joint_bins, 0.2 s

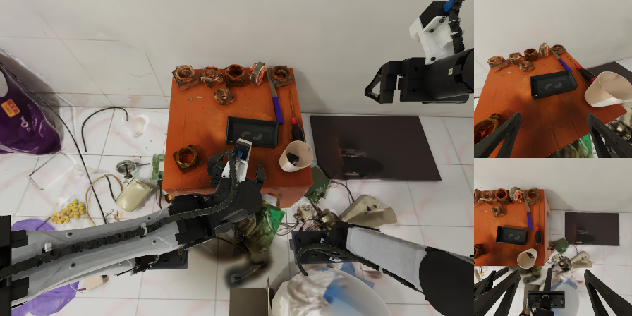R joints -13 77 98 -83 -7 -11, 280 -294 319, 48 1 -88, 0 -100 -1, 93. L joints -70 72 27 9 -45 -25, 216 -4 137, 85 -31 -42, -35 -94 -3, 93. Camera 21 24 641, 37 -3 -93, -3 -100 2

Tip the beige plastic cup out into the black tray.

128 128 128 128 128 128 255 108 182 128 198 113 143 255
